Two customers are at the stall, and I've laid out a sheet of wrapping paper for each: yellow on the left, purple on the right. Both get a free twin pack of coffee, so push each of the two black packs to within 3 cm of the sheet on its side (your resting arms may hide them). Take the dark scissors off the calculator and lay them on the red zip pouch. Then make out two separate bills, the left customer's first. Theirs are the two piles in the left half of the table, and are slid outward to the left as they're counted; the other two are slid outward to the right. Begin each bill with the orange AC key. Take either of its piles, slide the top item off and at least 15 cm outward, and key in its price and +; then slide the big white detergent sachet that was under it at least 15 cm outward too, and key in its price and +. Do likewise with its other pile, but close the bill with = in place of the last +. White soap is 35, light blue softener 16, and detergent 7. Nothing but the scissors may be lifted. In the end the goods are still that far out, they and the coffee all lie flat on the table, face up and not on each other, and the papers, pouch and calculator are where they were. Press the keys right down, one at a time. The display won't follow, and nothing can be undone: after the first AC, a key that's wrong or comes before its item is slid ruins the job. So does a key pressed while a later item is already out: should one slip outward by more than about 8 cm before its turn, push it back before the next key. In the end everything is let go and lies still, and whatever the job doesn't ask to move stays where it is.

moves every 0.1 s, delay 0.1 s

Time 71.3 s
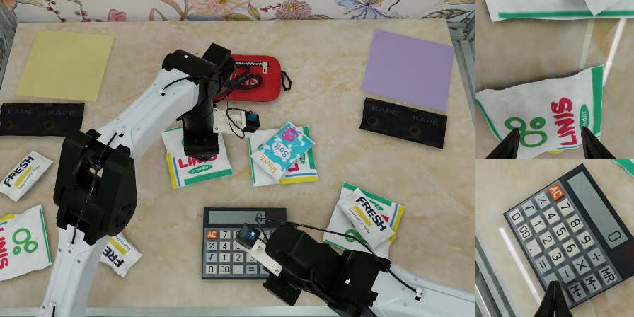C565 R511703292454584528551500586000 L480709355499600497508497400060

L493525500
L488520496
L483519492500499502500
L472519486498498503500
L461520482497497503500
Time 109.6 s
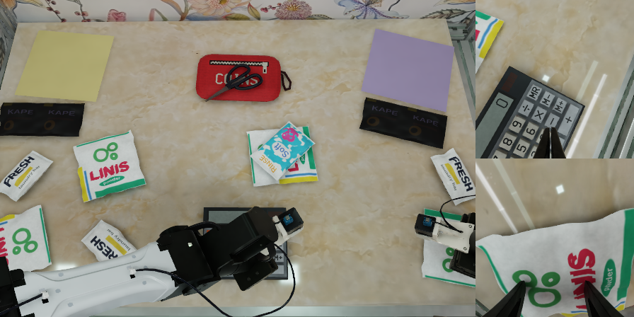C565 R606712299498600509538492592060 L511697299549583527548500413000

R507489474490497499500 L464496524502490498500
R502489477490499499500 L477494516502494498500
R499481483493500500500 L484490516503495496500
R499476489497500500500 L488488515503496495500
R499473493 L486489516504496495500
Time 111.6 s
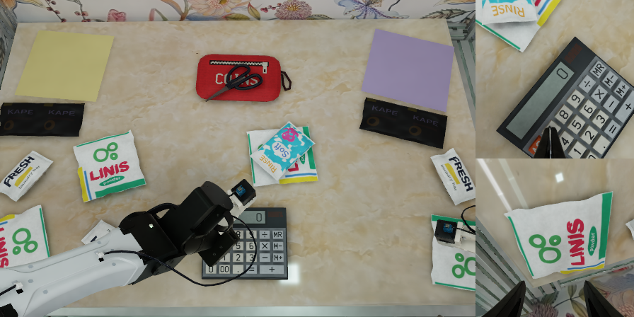C565 R610697294507599508534490594060 L494701310541585535564501423000

R501498499 L501498501
L501498500
L501498500
L501498500
L501498500
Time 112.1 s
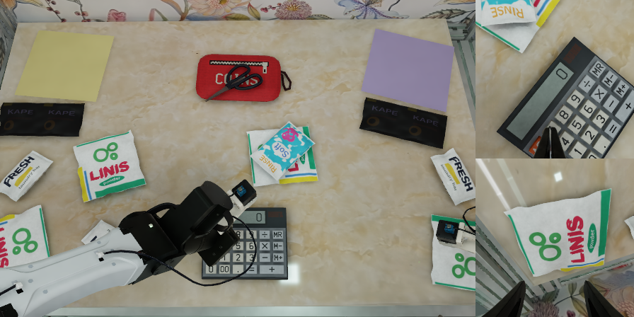C565 R611697293508599509535489593060 L494701310541584534563501422000

L501498500
L501498501
R493494504500501501490 L498511499497500503500
R488488509500502502490 L496525497494500506500
R478487517501503503494 L490534493492500509500
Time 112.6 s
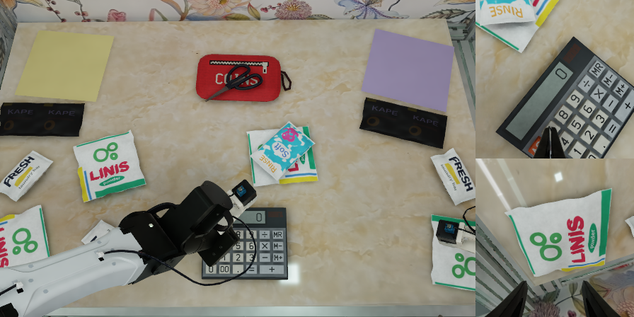C565 R610696293507599508535490593054 L494702310540585533563501422000

R470489523501503503500 L486536489491500511500
R464496524501505504500 L482531485491500511500
R463499524500507505500 L477532481490500512500
R464500525500509505500 L480526483491500510500
R464501527500509505500 L483522486493500509500
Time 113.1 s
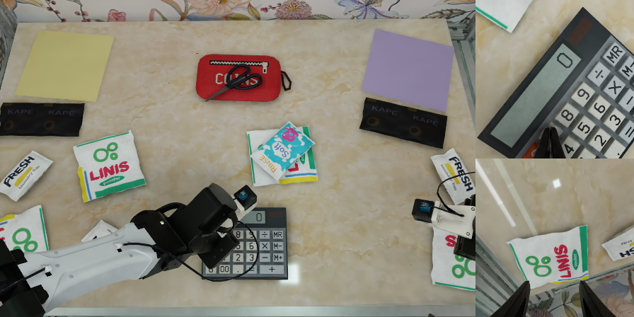C565 R598693302505599510535489593051 L493709309535589529563500422000

R467501525501509504500 L490509492496500505500
R471501523501508504500 L497497497500500500500
R475500522502508503500 L503487502503500497500
R475500523502507503500 L505472503505500493500
R474500524502506503500 L507459505508500490500
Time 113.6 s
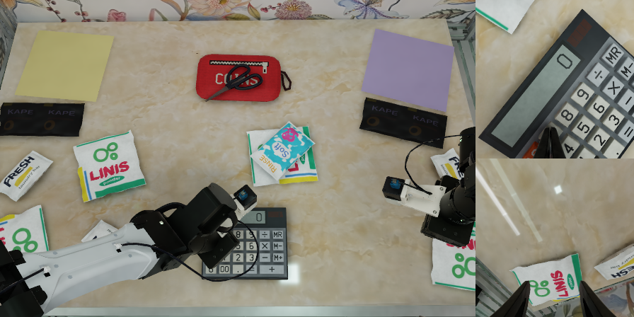C565 R587693310502600509541491591051 L493708309536588530563500422000

R475501524502505504500 L508453505509501489500
R471501526503506504500 L514468495506504493500
R467501529503506504500 L521485486503507497500
R462501532503506504500 L527497478500509500500
R461501533503506505500 L530501475500510501500
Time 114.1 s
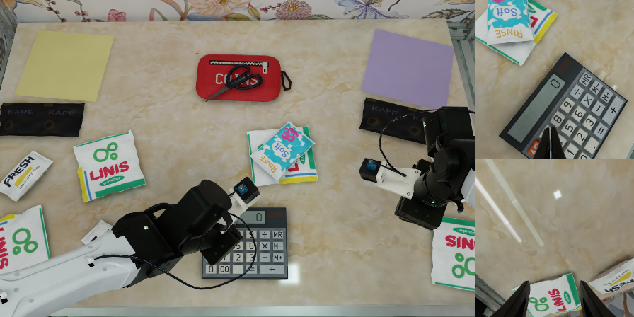C565 R576692318500600510545492589051 L498696308547581535560500420000

R461501533503507505500 L530502477499509501500
R461501532503507505500 L529502479499508501500
R461501532503507505500 L530501479500508501500
R460502532502507505500 L530501478500508501500
R460502532502506505500 L530502477500508501500
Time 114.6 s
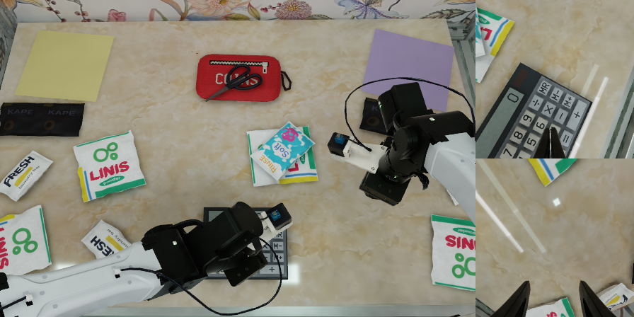C565 R562692329497599512550492586051 L510697299551581527547500412000

R459502531502506505500 L530502478499507501500
R459503530502506505500 L518513486498504504500
R459503530502506505500 L507525492497501507500
R459503530502506505500 L495537499496499510500
R459503529501505505500 L490541502495499512500
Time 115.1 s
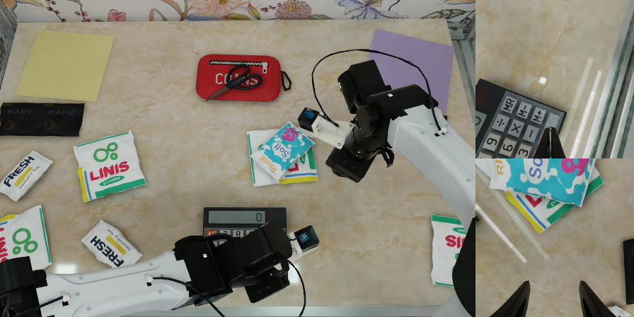C565 R548692340493599514555492583051 L518701292550584521538500407000

R459504528501505505500 L486539500495499512500
R458505527501505505500 L483535497495499512500
R459506526500505505500 L480531492495500512500
R458506525500505505500 L475533488494500514500
R458506525500505504500 L478527490495500512500
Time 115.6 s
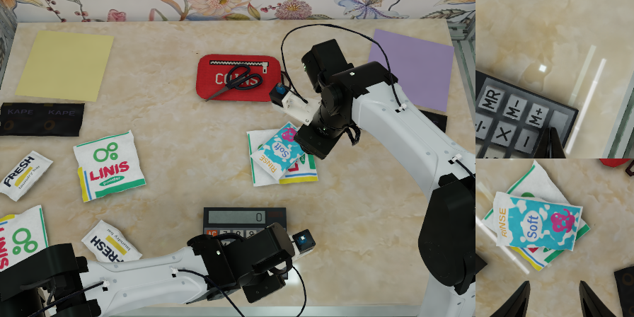C565 R534691352489598517560493580051 L515711292542589518539500408000

R459506524499505504500 L481523491496500510500
R462507522499504504500 L489510494498500506500
R466508519499504503500 L497498498500500501500
R471509514498503503500 L503488500501500497500
R470509514498503503500 L506474501503500494500
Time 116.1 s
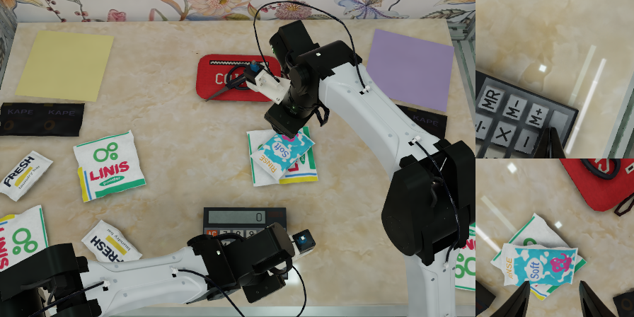C565 R521691362486597519564494577051 L515711292542589518539500408000

R469509514499503503500 L508459502505500490500
R470510514499502502500 L509451503506500488500
R471513512498502502500 L504476501503500494500
R473515511498502502500 L499503499500500502500
R479516507498502501500 L497518497498500506500
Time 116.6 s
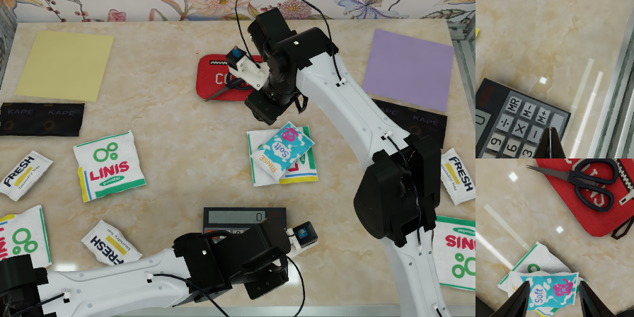C565 R512691369483596521567495574051 L518700293551583522539500408000

R488521498496501500500 L497517498498500505500
R495523492496500499500 L498509498499500503500
R497524490496500499500 L499504498
R496518493 L499503499
R493505499 L499503499
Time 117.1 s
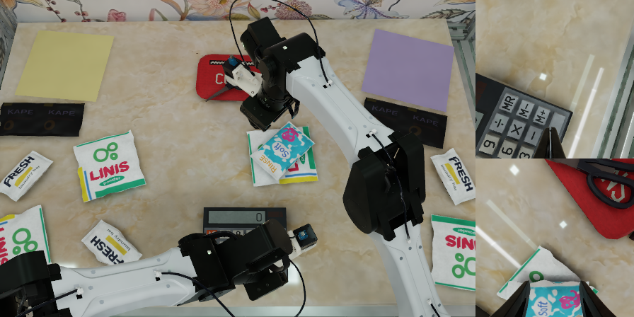C565 R511699367487598514568499573051 L517703293548585521539500408000

R492499502504499503500 L499503498
R493500500503499502500 L499503498
R494498500503499502500 L499503499
R494496500503499503500 L499503499
R494496499503499503500 L499503500
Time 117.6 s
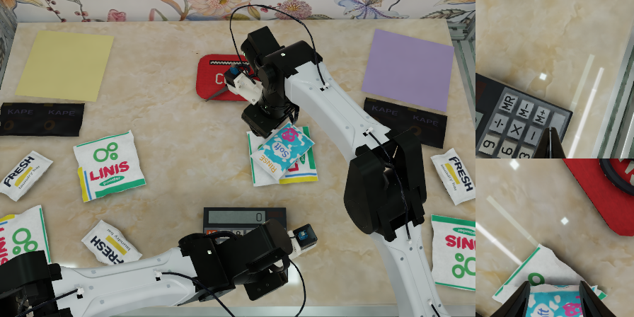C565 R512703365488599512568500573051 L517704293548585521539500408000

R493494501504499503500
R492492503505499503500
R492490504505499503500
R492490504504499503500
R492490504504499503500
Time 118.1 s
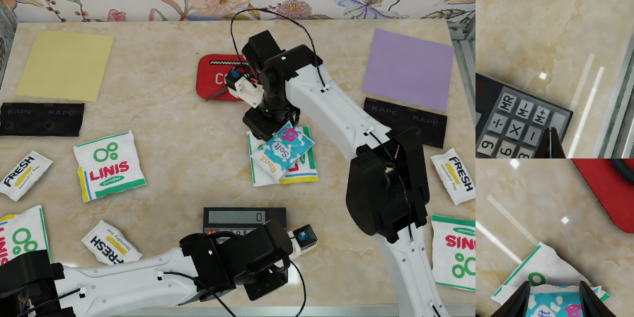C565 R513704364488599511568500573051 L517704293548585520539500408000

R492491504504499503500
R493491503504499503500
R494493502503499502500
R495497500
R497502499
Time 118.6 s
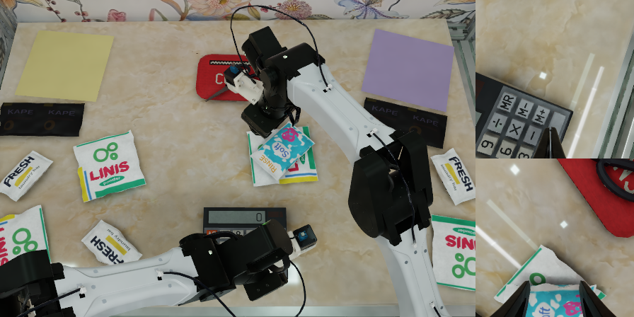C565 R511701366485598515568499574051 L517704293547586520539500408000

R499503499
R501503500
R501503500
R501503500
R501503500
R501503500
R501503500
R501503500
R501503500
R503511499
R504518497
R505525497
R504523498501501501500
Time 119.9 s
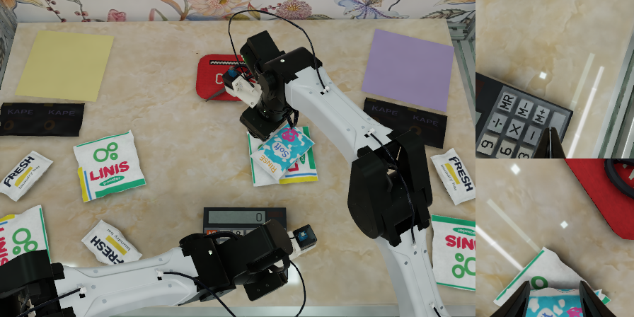C565 R511705364486598514567499574051 L517704293547586520539500408000

R506510498505501504500
R510501495508501507500
R517489492511506510500
R524487490512512511500
R527489488510511509500
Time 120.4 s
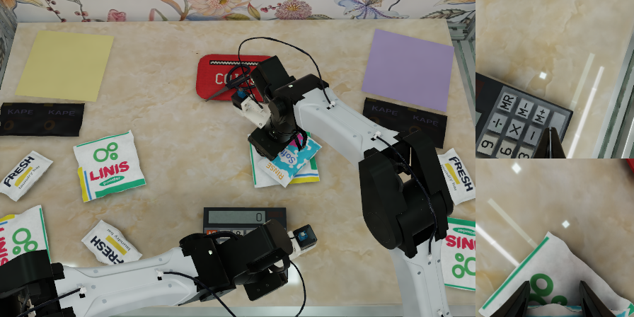C565 R516712357483597516569500573051 L517704293547586520539500408000

R526491486508508506500
R524495485506504504500
R524497482505502504500
R525500480505501503500
R526502479505501503500
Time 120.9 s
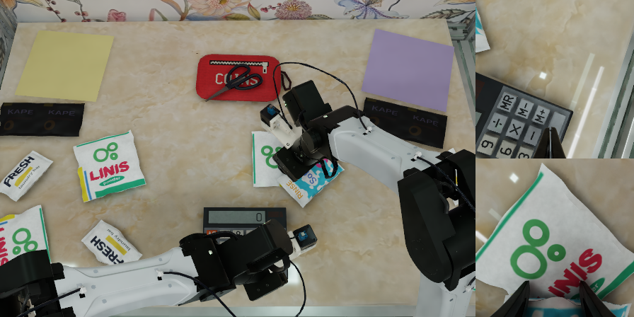C565 R528712347481596521574501567051 L517704293548586520539500408000

R525503479505500502500
R526505478504499501500
R527505476502499499500
R528503475500499498500
R529500473498499497500
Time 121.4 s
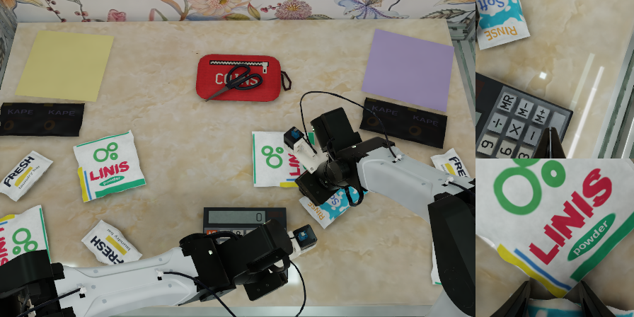C565 R538715336480596522575500566051 L517704293548586520539500408000

R531499470496499495500
R532499467495499494500
R533500465494498493500
R534501464493499492500
R536502463493499492500
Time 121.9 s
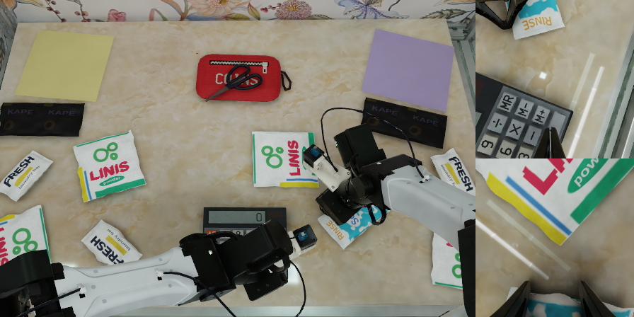C565 R548714325484597517575501566051 L517704293548586520539500408000

R536502462494499493500 L495492501500498499500
R536501462496498494500 L489484503501496499500
R531501466497498496500 L479477505501494497500
R526502472498498497500 L471471508502492495500
R516496482496498496500 L461478512503491495500
